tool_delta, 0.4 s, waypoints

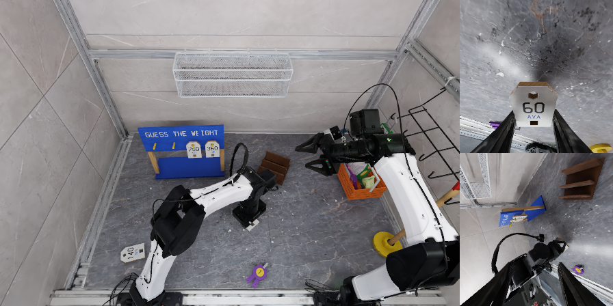R 232 577 469, -71 61 36, 53 80 -29, 64. L 75 829 378, 6 100 -5, 74 -1 67, 51. Camera 891, 1 77 64, 100 -1 0

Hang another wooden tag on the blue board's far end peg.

R500500500500500500501 L564502471476515512458
